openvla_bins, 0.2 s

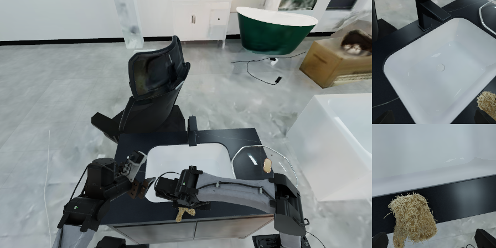R 27 300 678, 11 46 88, 99 1 -13, 91. L -153 183 635, 49 -10 87, 80 44 -40, 82. Camera 808, 0 -66 -75

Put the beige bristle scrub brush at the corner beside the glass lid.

128 128 128 128 128 128 255 128 128 128 128 128 128 230
